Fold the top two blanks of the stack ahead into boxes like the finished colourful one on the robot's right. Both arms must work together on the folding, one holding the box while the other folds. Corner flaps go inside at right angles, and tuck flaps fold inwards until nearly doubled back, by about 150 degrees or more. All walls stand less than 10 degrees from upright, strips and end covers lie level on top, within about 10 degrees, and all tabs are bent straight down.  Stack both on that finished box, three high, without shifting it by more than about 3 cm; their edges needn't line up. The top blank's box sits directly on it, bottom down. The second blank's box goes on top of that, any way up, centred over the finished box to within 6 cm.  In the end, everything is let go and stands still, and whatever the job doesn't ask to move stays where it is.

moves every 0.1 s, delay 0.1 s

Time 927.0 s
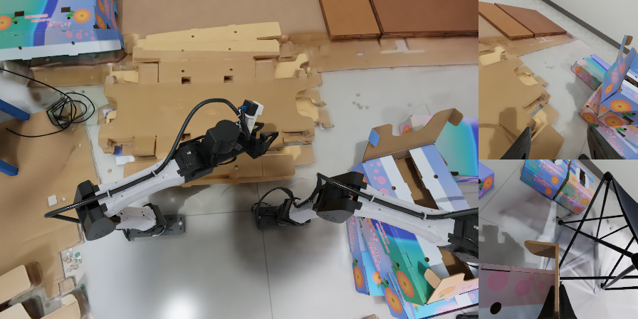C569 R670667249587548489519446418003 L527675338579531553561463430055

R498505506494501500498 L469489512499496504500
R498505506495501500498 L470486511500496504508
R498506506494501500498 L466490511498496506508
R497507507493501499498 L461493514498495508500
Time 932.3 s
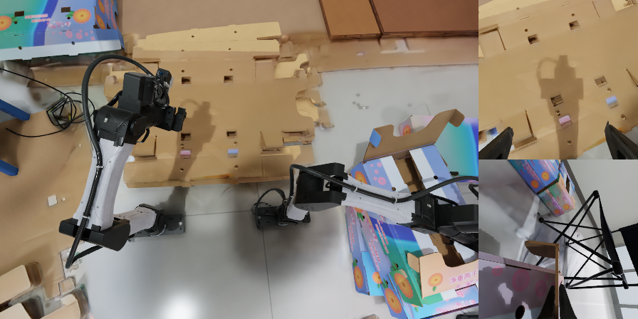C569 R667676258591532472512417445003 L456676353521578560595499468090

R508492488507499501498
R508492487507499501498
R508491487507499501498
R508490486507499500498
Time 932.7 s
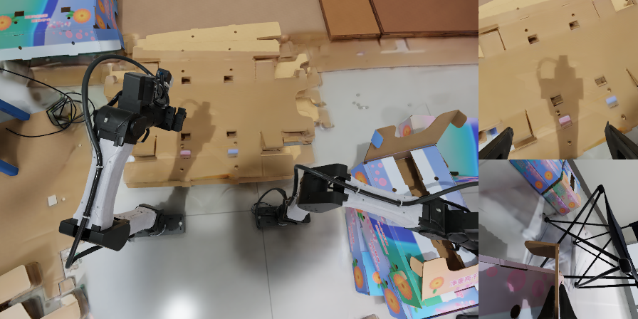C569 R668674255590537476515424437003 L456676353521578560595499468090

R508493489504499500498
R507497494498499498498
R506499498493499497498
R505503499490500497498
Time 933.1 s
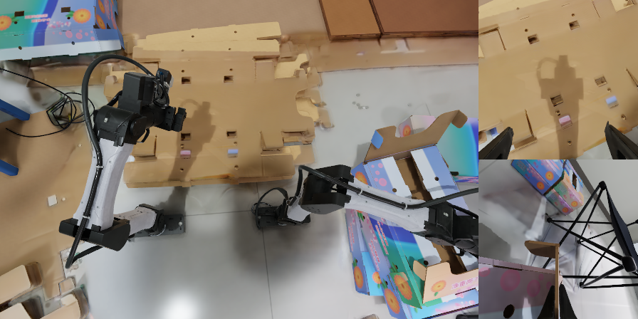C569 R668674253589539477515427434003 L456676353521578560595499468090

R503504501489500498498
R501504502489500498498
R501504504489500498498
R501503503491499499498
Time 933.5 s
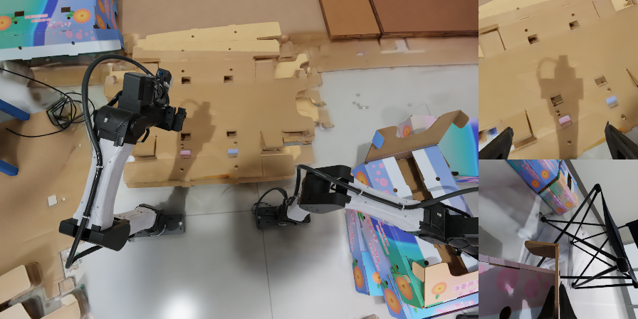C569 R669675252590534474512421441003 L456676353521578560595499468090

R501500502494499500498
R501499501496499500498
R502499502496499500498
R502499502496499500498
R502499502497499500498
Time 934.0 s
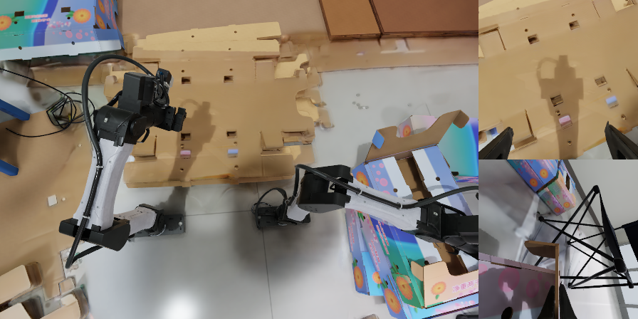C569 R669676253591532473512419443003 L456676353521578560595499468090

R501499502497499500498
R501498501
R501498501
R501498500
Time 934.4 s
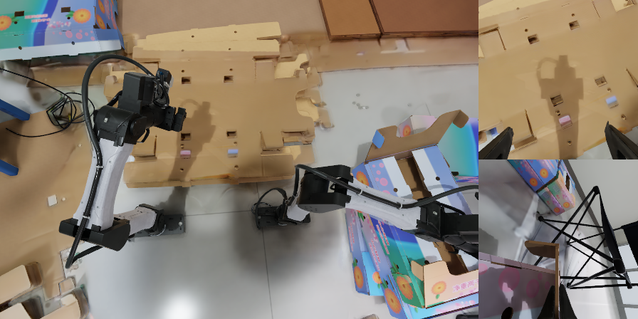C569 R669676253591532472512418444003 L456676353521578560595499468090

R501498500
hold
hold
hold
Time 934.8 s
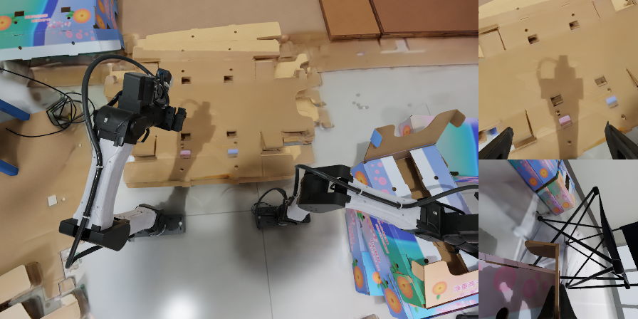C569 R669676253591532472512417445003 L456676353521578560595499468090

hold
hold
R500499500500500500514
R500499500500500500507
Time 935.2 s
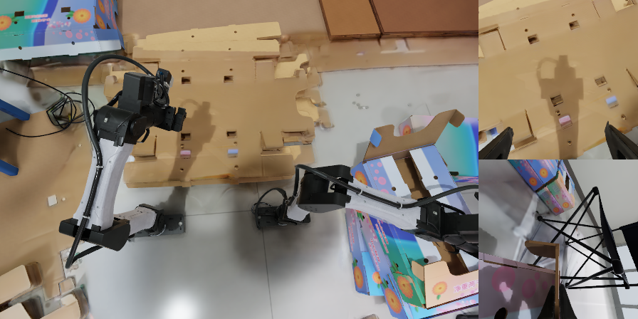C569 R669676253591532472512417446004 L456676353521578560595499468090

hold
hold
hold
hold
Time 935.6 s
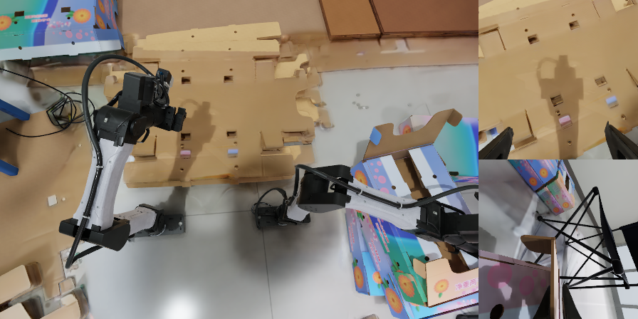C569 R669676253591532472512417446008 L456676353521578560595499468090

hold
R500499500500500500510
R500499500500500499510
R500498500500500499506
hold
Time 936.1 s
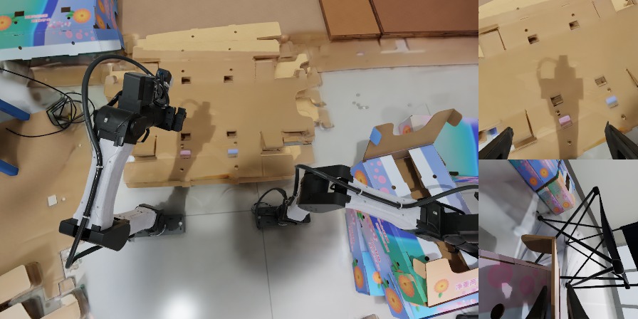C569 R669676253591532472512417446017 L456676353521578560595499468090

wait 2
R491496503
R481493506
R472490509
R467484511
R466483511
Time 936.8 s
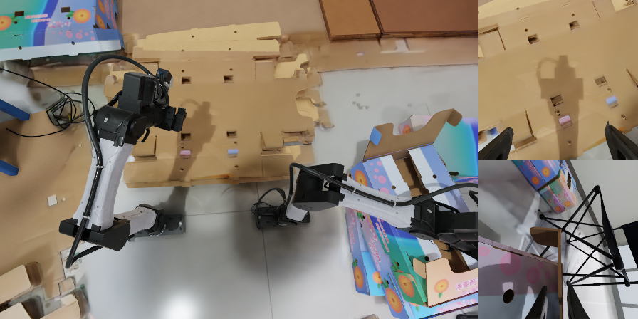C569 R664675254590532472513417446018 L456676353521578560595499468090

R467487511
R478494507
R488498504
R493495501507505502500
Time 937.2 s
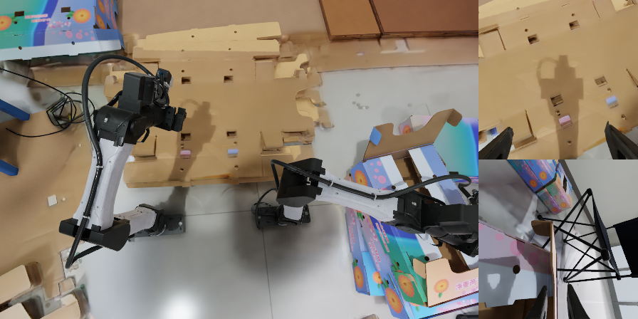C569 R656670257591530472511416446018 L456676353521578560595499468090

R492491498514509503500
R494475496519513499492
R496466492521517496492
R497477486522518497494
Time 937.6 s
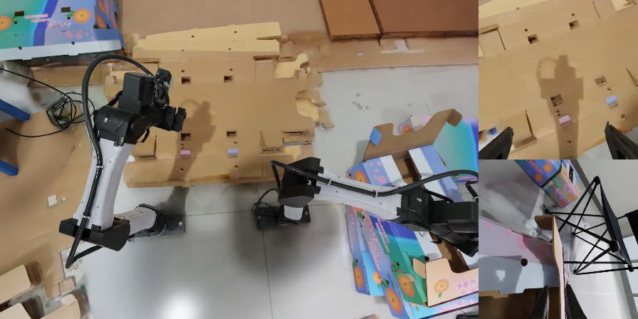C569 R653669257587540470512425435013 L456676353520578560595499468090

R499487479523518497500
R499496473523518498500
R499499469523519498500
R499499469523519498500
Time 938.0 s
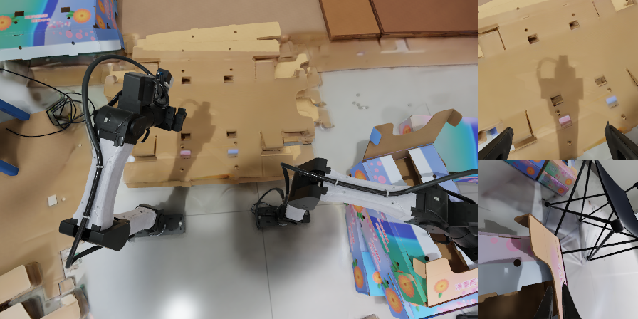C569 R653666252580549466501441419008 L456676353520578560595499468090

R499498470523518497500
R499498471523518497500
R499498472523517497500
R500499473524516497493
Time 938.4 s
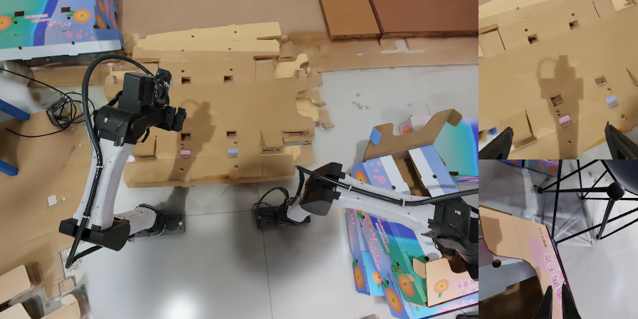C569 R652668242572559463485460409008 L456676353520578560595499468090

R500499473524516497493
R502505483521514497500
R503510492517512496500
R501514500515510497500
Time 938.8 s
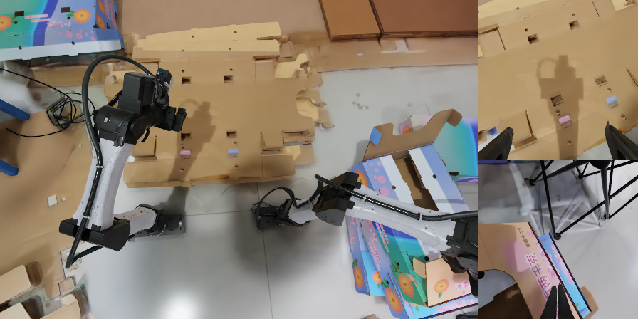C569 R652670234565567465470480407000 L456676353520578560595499468090

R499514500513509499500
R499518499512508500500
R499517498509505501500
R499517498508505502500
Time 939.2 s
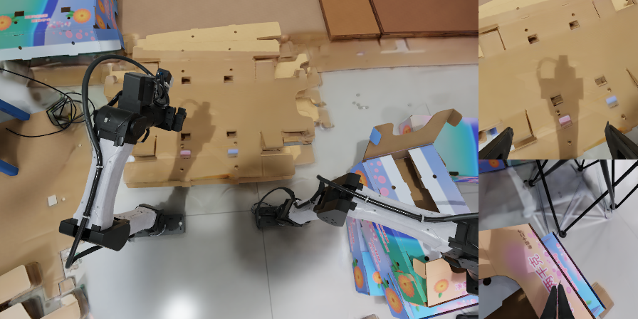C569 R652672235564569467463491408000 L456676353520578560595499468090

R499516498508505502500
R499518498508505502500
R498519498509505502500
R498518498508504502500
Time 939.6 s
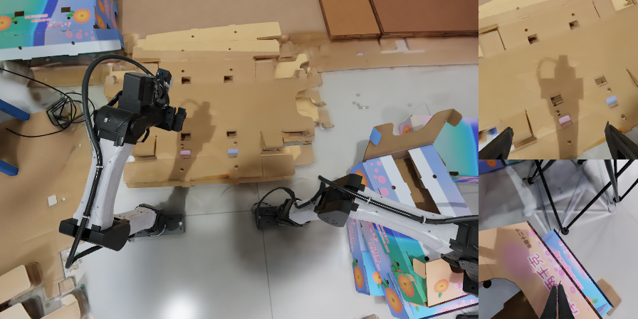C569 R652674235563571468459496409000 L456676353520578560595499468090

R498515498506503502500
R498513498505503502500
R499511498504502502500
R499510497503502502500
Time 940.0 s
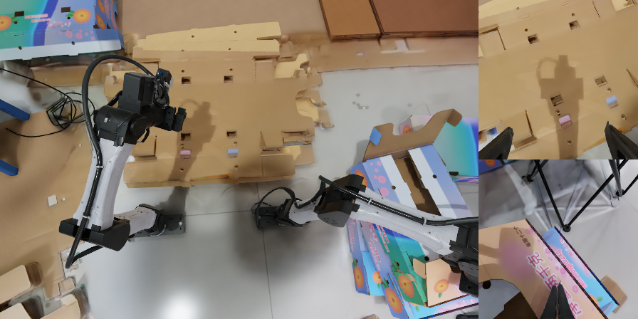C569 R652676235562572469457499410000 L456676353520578560595499468090

R499510497503501502500
R498509497503501502500
R498508498
R499506499
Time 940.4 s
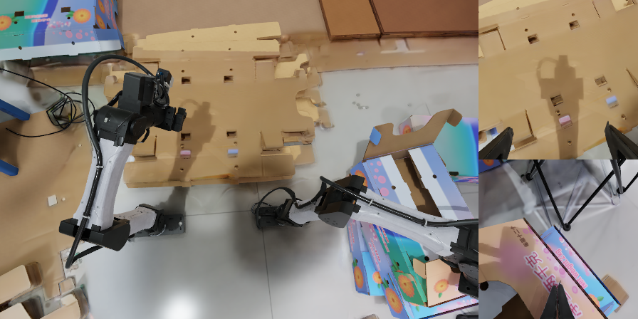C569 R652677235561573470456500410000 L456676353520578560595499468090

R500503500
hold
hold
hold
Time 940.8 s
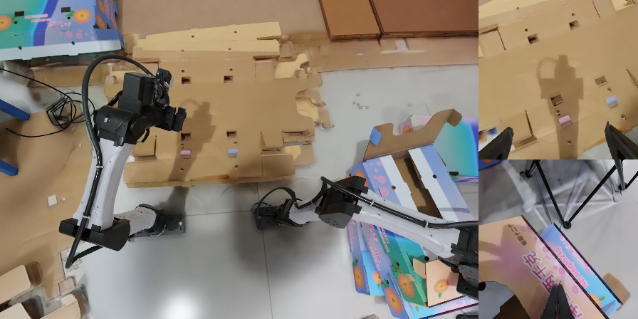C569 R652678235561574471456501410000 L456676353520578560595499468090

hold
R497490503493496499514
R493479505487491499505
R493474509482488498500
R494465513477485495500
R494466515476485495509
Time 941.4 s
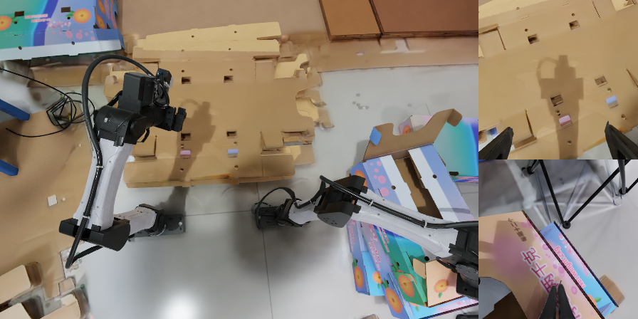C569 R651678235562573470462494408001 L456676353520578560595499468090

R496471518475484496509
R498477518475485497510
R498480518476485498505
R498481518476485498507
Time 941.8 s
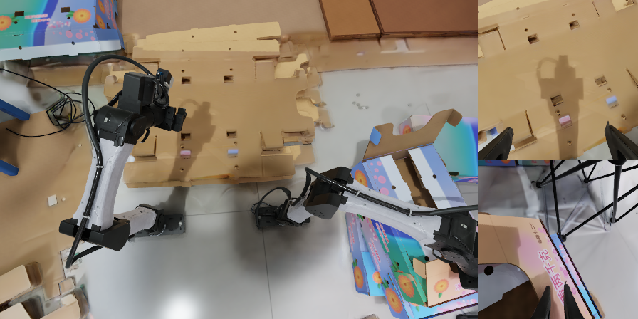C569 R652674240570563466476476406012 L456676353520578560595499468090

R498480517475485497505
R498481518475485497507
R498483518475485498505
R498485518475486498507
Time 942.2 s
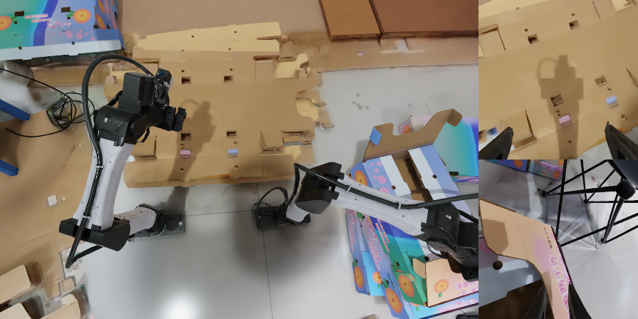C569 R653672244577554466490457410021 L456676353520578560595499468090

R499487518475486497505
R499488518476486497506
R498490518476485498500
R499491519476485498506
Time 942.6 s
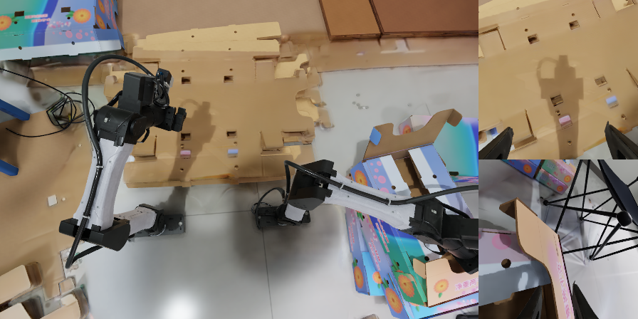C569 R655673248583545467502439421029 L456676353520578560595499468090

R500491519477485497500
R500490517482488497500
R501490513487491497500
R503489511490493497500
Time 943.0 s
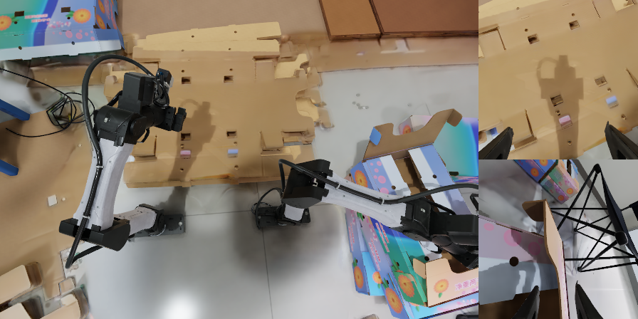C569 R656675251587540469510426434034 L456676353520578560595499468090

R504489510491494496500
R505491510492494497500
R505494509492494497500
R506494509493495497500
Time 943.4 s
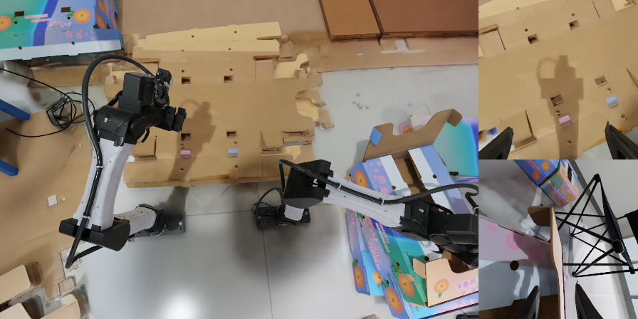C569 R657675252589536471512421439034 L456676353520578560595499468090

R505496508495496498500
R503495508496497499500
R502495506497497499500
R502495506497497499500
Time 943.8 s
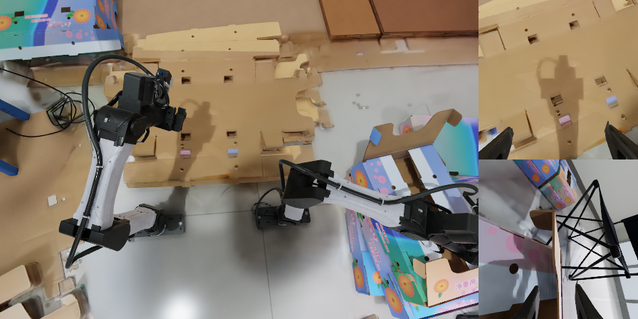C569 R658674253589534472513419442034 L456676353520578560595499468090

R502495506498498499500
R502495505498498498500
R502495504
R501497502
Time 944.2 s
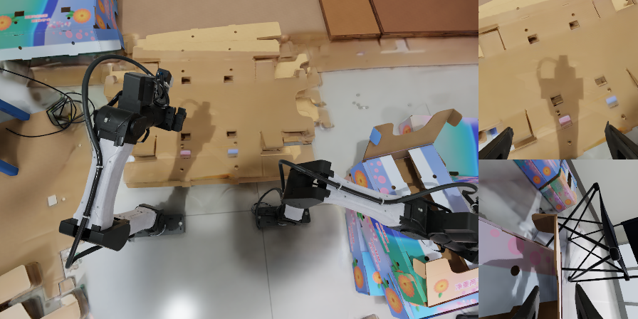C569 R659674254590534473513418444034 L456676353520578560595499468090

R500499502
hold
R499498501
R499498501
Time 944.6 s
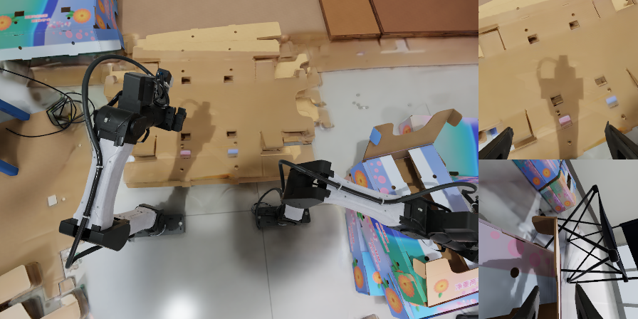C569 R659674254590533473514418444034 L456676353520578560595499468090

R499498501
R499498500
R499498500
R499498500
R499498500
R499498500
R506499500
R514500499
R521502499500500500494
R526505497500501501494
R527501495500502500491
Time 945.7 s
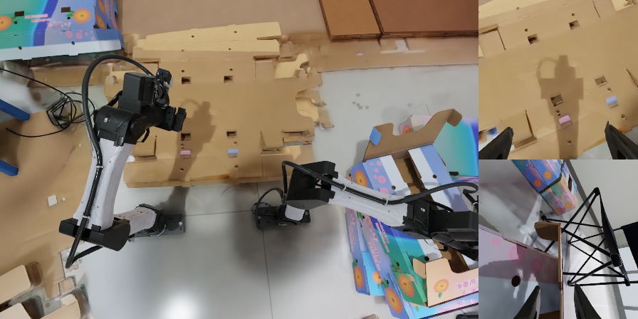C569 R662676255591534475515418445030 L456676353520578560595499468090

R526497495500502499494
R518494494500502498500 L516499500502503496495
R511494495500503498500 L531498500503505493495
R506493495500503498500 L539499498503506490500
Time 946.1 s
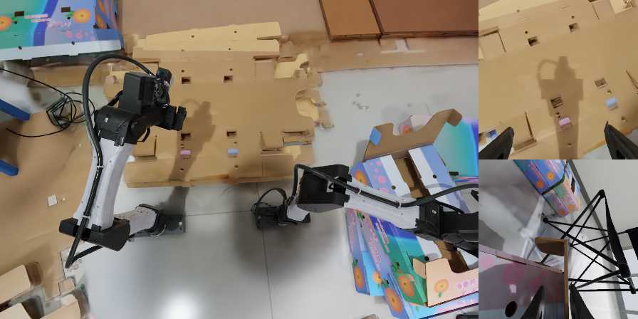C569 R668677255591534476516418445023 L458676354522576561594499467088

R506492495500503498490 L542498496502506489494
R506493495500502499490 L544498495502506487494
R506493495500502499495 L543498494502507487500
R504496496500502499495 L544499493501507487494
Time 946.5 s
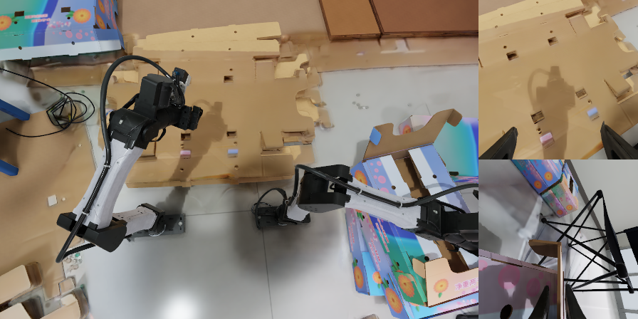C569 R669676255591533475515418445014 L471675355534570563591492460081

R502500497501502500495 L545498493501507487494
R501501498 L544498493501507488500
L543500493501507488493
L545502494500507488493
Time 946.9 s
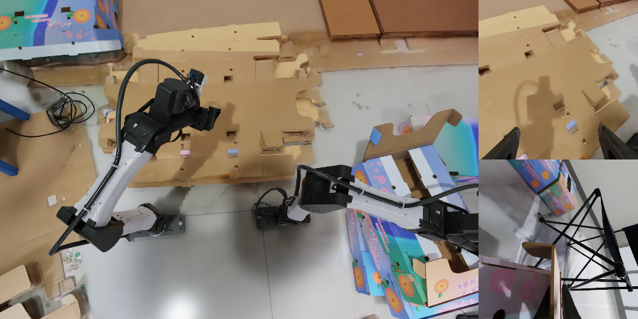C569 R670676254591533473513418444008 L485673355548561564586483452075

L543504494499507489500
L545505495499507489494
L547508496499508490494
L545509496499508491500
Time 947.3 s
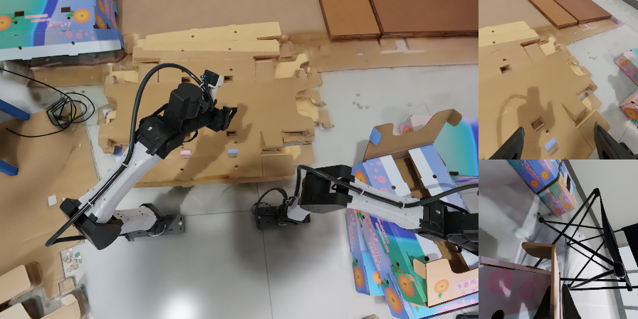C569 R670675254591533473513418444008 L499671355560549563579475445066

R500501501500499500492 L545509494499508491494
R500501501500499500492 L546508493499508490494
L545509492499509491500
R500499499503500501500 L545512490498509492495
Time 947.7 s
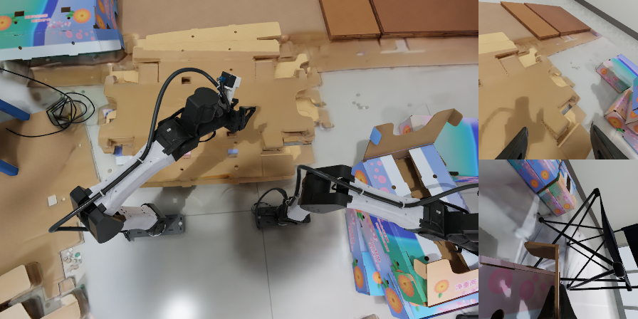C569 R670675254591533473513418444003 L513670355570538560571468437060

R500497497506500502500 L546513486499509492495
R501495496509500502498 L544514484499508492500
R502495496510499502498 L542516481499508493500
R502495495511499502498 L541518480499507494500
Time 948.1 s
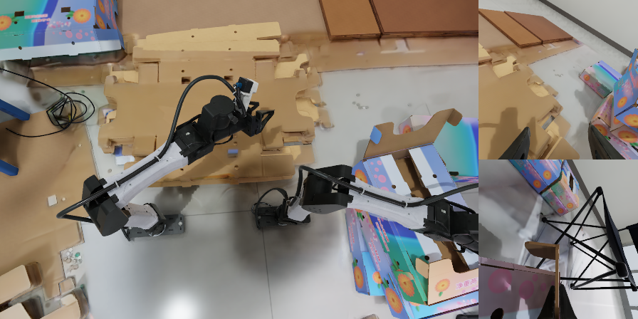C569 R670674254590537475515421440003 L527671352579527555561463430056

R501495495511499501498 L539518479499506495500
R501496495511499501498 L538519477499505495494
R501495495511499501498 L537520477499505495494
R502496495511499501498 L535520477499504496500
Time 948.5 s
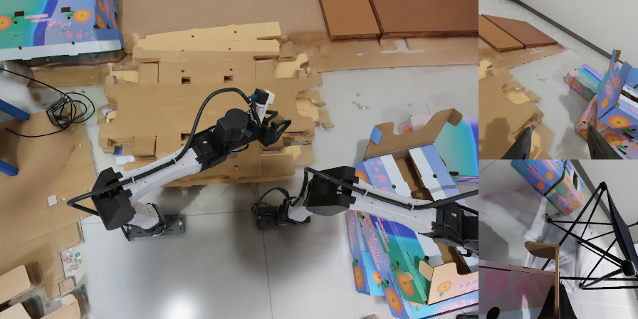C569 R670672252589541479517429432003 L540673345586517549551460424052

R502496495511499501498 L535521477499504496500
R502496494511499502498 L536521476500504495500
R502496495511499502498 L535521477500504496500
R502496495511498501498 L535523476500504497495
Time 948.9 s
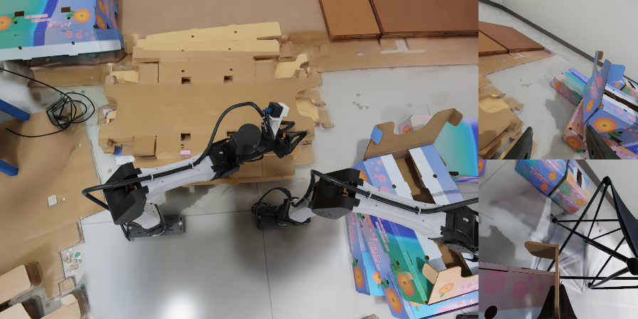C569 R671670251587546483519436425003 L552675338590507544542458420050

R502497494512498501498 L536522476500504496495
R502497495511498501498 L535521476500504496500
R502497495511498501498 L536521476500504496500
R502496495511498501498 L538517476501504495500
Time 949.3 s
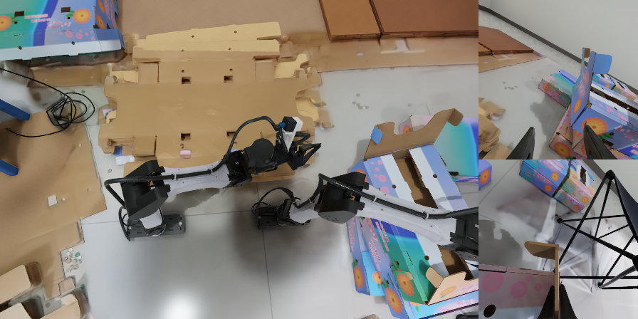C569 R671669248586550488520445419003 L563680331592500539535457417046

R502497495511498501498 L537512477501504494500
R502497495512498502498 L540505479502504494494
R502497495512498502498 L541499483502504493494
R502498496511498501498 L540497484502504494500
